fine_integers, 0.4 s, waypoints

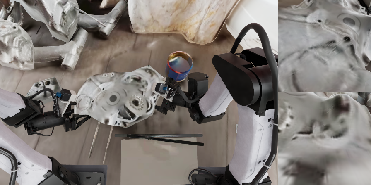R 323 -34 27, 36 80 -48, 93 -29 21, 92. L 246 236 27, 38 -81 -45, -75 -56 36, 57. Camera 62 27 684, 37 0 -93, 1 -100 0
32291,-3438,2727,-18250,-15162,-12637,9180,24642,23632,2746,20543,-7644,9600,5687

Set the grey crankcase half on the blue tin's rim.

30117,-1638,4564,-17098,-15219,-12416,9180,25019,21844,5770,19212,-6256,10665,5586
